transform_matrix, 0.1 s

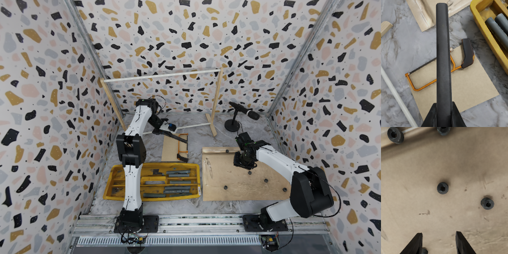R 270 -224 86, 17 1 -99, -29 -95 -6, 37. L 427 170 159, -10 -56 -82, -88 44 -19, 14. Camera -125 66 894, 64 -2 -77, -1 -100 1
right matrix: 0.941 -0.295 0.166 0.270 -0.300 -0.954 0.007 -0.224 0.156 -0.056 -0.986 0.086; gripper: 0.037
left matrix: -0.469 -0.878 -0.096 0.427 -0.705 0.437 -0.559 0.170 0.532 -0.194 -0.824 0.159; gripper: 0.014

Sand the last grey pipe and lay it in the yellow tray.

right matrix: 0.806 -0.512 0.297 0.316 -0.524 -0.850 -0.046 -0.262 0.276 -0.119 -0.954 0.103; gripper: 0.038
left matrix: -0.469 -0.878 -0.098 0.427 -0.704 0.438 -0.559 0.170 0.533 -0.193 -0.824 0.159; gripper: 0.000
